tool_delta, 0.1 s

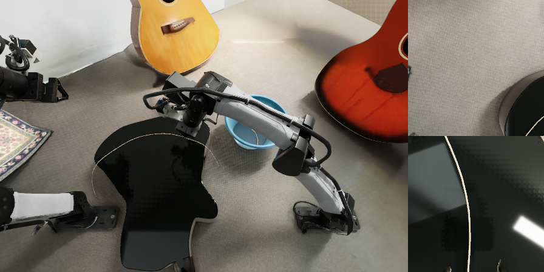R -60 563 347, -29 95 15, 35 -5 94, 32. L -432 408 361, 0 90 45, 100 0 0, 92. Camera 708, 0 87 50, 100 0 0

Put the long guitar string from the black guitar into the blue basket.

R496499507501497502501 L500500500
